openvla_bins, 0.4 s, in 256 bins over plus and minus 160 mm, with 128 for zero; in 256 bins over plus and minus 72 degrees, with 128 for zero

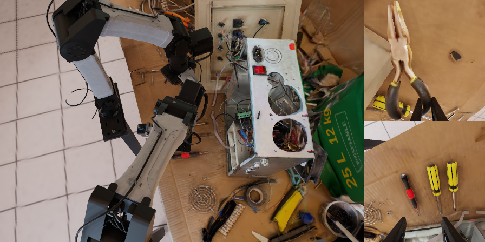R -3 54 741, 3 29 96, 12 -95 28, 47. L -8 -139 867, 2 34 94, -78 59 -20, 14. Camera 817, 0 -35 -94

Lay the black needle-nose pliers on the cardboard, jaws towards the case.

128 128 128 128 128 128 130 110 148 124 128 118 101 0
